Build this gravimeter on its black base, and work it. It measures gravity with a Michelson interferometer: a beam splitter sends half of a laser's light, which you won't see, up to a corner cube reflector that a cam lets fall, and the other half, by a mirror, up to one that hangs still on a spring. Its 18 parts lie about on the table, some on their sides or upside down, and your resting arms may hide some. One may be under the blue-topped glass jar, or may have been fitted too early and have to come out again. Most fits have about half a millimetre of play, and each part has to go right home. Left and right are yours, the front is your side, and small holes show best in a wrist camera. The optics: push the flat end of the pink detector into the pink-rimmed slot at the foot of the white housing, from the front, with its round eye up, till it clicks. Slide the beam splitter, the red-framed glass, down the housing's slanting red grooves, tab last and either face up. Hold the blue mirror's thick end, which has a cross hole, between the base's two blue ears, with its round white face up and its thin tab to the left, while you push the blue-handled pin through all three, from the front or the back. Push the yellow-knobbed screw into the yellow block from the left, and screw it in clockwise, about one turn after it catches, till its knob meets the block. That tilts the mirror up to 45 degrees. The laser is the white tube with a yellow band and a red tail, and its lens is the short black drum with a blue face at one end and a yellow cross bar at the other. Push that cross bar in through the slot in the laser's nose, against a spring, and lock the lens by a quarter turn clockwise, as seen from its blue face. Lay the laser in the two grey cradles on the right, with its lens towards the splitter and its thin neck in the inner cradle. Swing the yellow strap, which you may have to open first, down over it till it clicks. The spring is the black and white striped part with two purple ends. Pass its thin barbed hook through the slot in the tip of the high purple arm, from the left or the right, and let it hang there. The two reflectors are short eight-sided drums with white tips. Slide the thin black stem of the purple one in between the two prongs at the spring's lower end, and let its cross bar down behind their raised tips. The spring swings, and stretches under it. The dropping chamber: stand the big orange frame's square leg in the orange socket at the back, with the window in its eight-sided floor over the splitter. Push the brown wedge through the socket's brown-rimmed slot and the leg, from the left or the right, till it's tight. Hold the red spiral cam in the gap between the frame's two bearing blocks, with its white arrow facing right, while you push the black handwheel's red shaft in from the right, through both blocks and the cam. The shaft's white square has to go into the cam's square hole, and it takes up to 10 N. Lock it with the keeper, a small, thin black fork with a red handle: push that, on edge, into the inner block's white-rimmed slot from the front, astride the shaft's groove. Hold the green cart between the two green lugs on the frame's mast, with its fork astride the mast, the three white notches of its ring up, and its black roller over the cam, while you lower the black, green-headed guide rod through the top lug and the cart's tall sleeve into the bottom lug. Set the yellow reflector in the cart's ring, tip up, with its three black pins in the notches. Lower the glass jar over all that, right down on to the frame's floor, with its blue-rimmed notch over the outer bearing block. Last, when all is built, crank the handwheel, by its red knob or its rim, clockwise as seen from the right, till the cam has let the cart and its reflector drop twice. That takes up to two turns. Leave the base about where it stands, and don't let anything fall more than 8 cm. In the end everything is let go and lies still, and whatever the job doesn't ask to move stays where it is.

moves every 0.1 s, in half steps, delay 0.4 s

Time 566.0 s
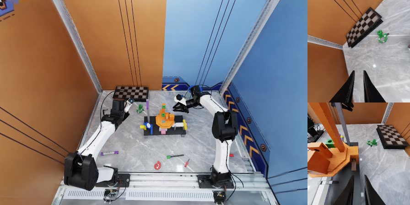C550 R536684392414550504505499600021 L446675385488563577570560462020

R456376415531486472500
R446402401530480474540
R449426403527478475540
R459450414524482475522
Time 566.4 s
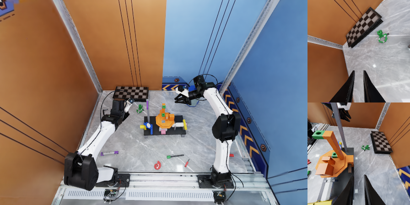C550 R537665395417554512506488599021 L446675385488563577570560462020

R463470419522480474500
R461478415524478475500
R462476417526478476500
R463482415525476478500
